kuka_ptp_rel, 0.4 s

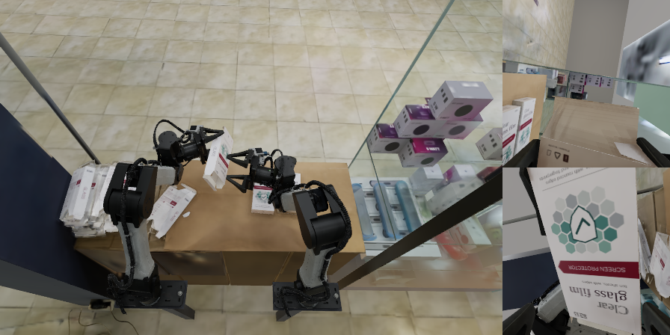R joints 15 104 41 65 -61 104, 352 9 187, 23 97 2, -20 6 -98, 93. L joints -6 119 61 58 61 -101, 466 44 175, 39 -92 0, 16 7 98, 80. Camera -129 -47 943, 54 -1 -84, 1 -100 2

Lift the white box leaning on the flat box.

R: PTP_REL {A1 0.00, A2 0.12, A3 0.01, A4 0.00, A5 -0.02, A6 0.00}
R: GRIP(94.0)
L: PTP_REL {A1 -0.09, A2 0.07, A3 0.14, A4 0.28, A5 -0.21, A6 0.18}
L: GRIP(78.7)
